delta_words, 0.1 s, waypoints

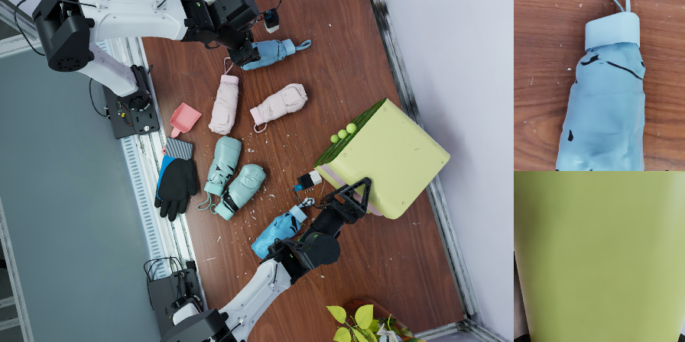R 227 714 9, 64 13 76, 10 -99 8, 75. L -16 822 386, 46 87 16, 33 0 -94, 54. Camera 915, -1 100 6, 100 1 0

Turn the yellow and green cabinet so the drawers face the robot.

R up 57 away 9 tipaway 3 ccw 11 tipright 5 close 41 L right 0 tipaway 0 open 1
